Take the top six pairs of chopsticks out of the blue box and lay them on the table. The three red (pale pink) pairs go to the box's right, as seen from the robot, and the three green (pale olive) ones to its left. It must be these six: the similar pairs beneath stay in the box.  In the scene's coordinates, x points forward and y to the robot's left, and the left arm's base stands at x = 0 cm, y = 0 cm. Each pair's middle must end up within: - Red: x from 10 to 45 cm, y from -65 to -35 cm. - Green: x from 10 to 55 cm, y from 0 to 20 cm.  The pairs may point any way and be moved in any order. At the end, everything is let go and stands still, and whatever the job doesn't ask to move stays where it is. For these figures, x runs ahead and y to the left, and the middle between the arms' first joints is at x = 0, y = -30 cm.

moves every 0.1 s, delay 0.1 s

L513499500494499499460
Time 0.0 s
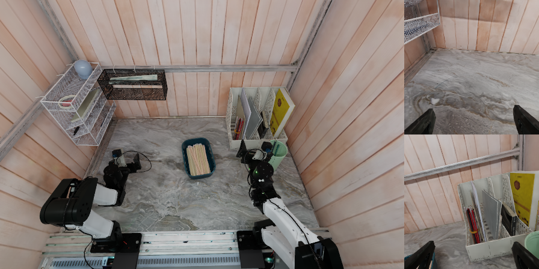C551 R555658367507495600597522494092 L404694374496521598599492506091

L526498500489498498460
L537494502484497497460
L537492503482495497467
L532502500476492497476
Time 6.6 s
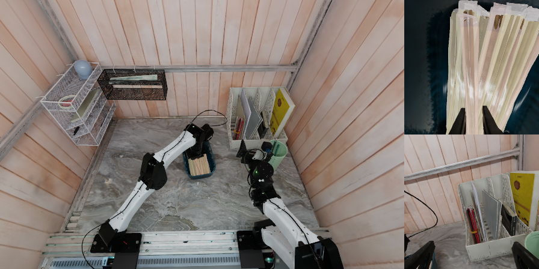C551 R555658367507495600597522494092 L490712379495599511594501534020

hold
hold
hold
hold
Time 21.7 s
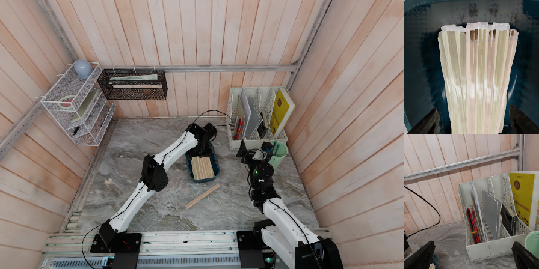C551 R555658367507495600597522494092 L495709377500599513598497518082

L494516500498501503500
L495515501498501503500
L496512500498501503500
L499503502
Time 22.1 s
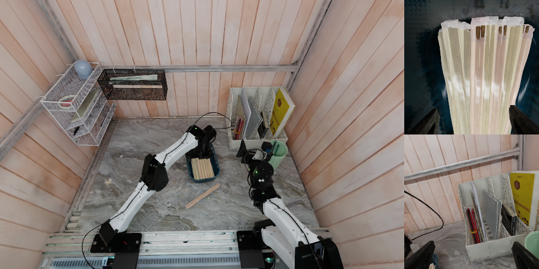C551 R555658367507495600597522494092 L494713377498599511599500517082

hold
L499497499
L499497499
L499498499
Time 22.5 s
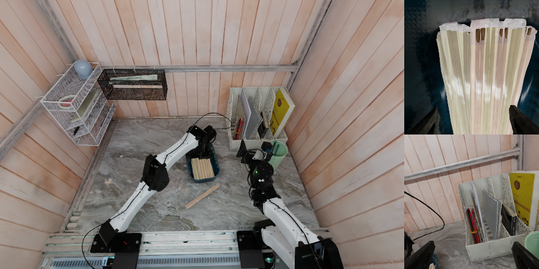C551 R555658367507495600597522494092 L494713378498599511599500516082

L499501498
L499503498
L499502498
L499502498
L500502499
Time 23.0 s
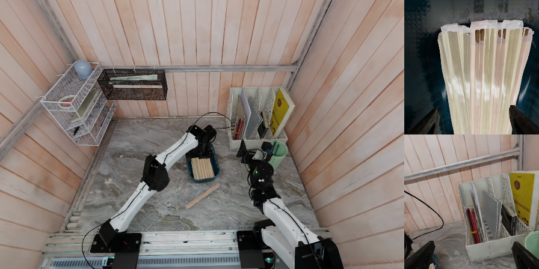C551 R555658367507495600597522494092 L494713378497599511599501516082

hold
L501498501
L501498501
L507497495501499499505
L513497490501499499505
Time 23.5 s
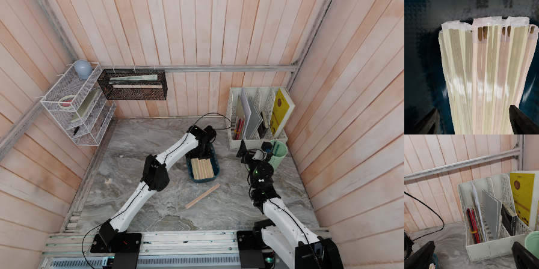C551 R555658367507495600597522494092 L493714377497599511599502516083

L513497490
L516497489
L516497488
L514498490
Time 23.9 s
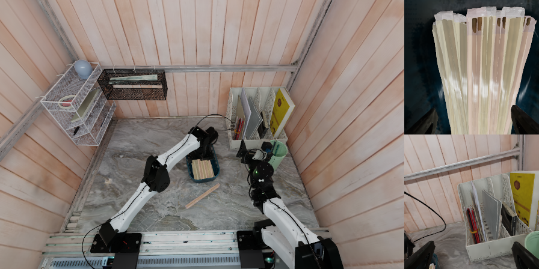C551 R555658367507495600597522494092 L496713375497599511599501517086

L508505492
L504509495
L502511497
L504501500
